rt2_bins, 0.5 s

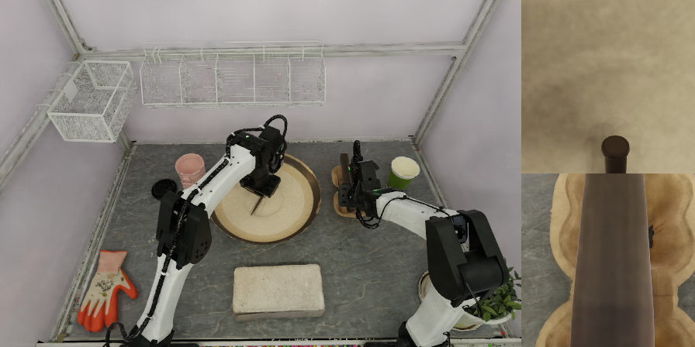R 442 -235 85, 65 -4 -76, -5 -100 1, 31. L 415 40 128, 15 -10 -98, -53 -84 0, 9. Camera -115 37 877, 63 1 -78, -1 -100 -2

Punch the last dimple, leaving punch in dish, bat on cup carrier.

0 127 128 119 129 128 128 255 128 128 128 128 128 128 255
